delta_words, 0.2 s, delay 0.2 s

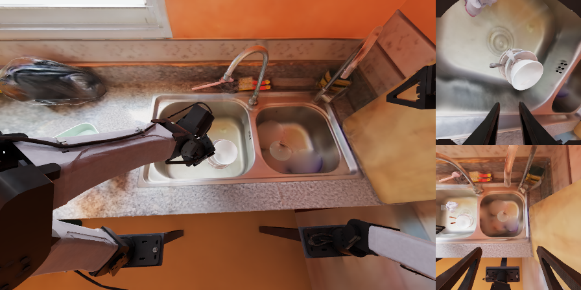R 400 233 226, -2 87 50, 100 0 3, 92. L -33 529 219, 27 94 21, 84 -33 44, 33. Camera 748, 2 90 44, 100 -2 0

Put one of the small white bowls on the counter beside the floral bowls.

R right 0 L right 18 down 15 away 20 tipaway 3 ccw 1 tipleft 1 open 1
